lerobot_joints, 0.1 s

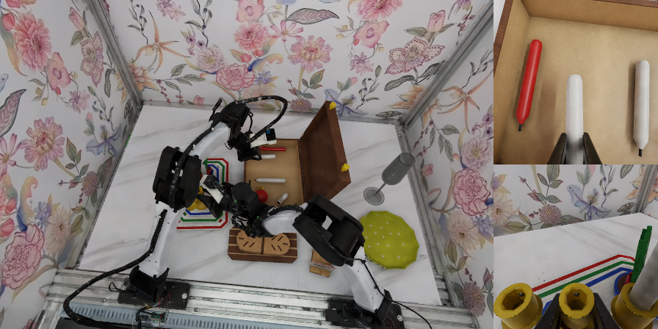R joints 56 129 69 49 -14 -2, 295 214 97, 34 92 -19, 94 -34 0, 26. L joints -21 138 117 -50 31 52, 476 37 70, 10 -58 -81, -98 -20 2, 14. Camera -101 41 899, 54 4 -84, 9 -100 2
{"right_j1.pos": 55.9, "right_j2.pos": 128.9, "right_j3.pos": 69.1, "right_j4.pos": 49.3, "right_j5.pos": -13.8, "right_j6.pos": -1.9, "right_grip.pos": 28, "left_j1.pos": -20.5, "left_j2.pos": 137.6, "left_j3.pos": 117.2, "left_j4.pos": -49.9, "left_j5.pos": 31.4, "left_j6.pos": 52.2, "left_grip.pos": 15}

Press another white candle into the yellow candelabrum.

{"right_j1.pos": 55.8, "right_j2.pos": 129.7, "right_j3.pos": 68.9, "right_j4.pos": 46.0, "right_j5.pos": -13.9, "right_j6.pos": -1.8, "right_grip.pos": 13, "left_j1.pos": -17.2, "left_j2.pos": 127.8, "left_j3.pos": 112.6, "left_j4.pos": -52.2, "left_j5.pos": 30.8, "left_j6.pos": 44.3, "left_grip.pos": 0}
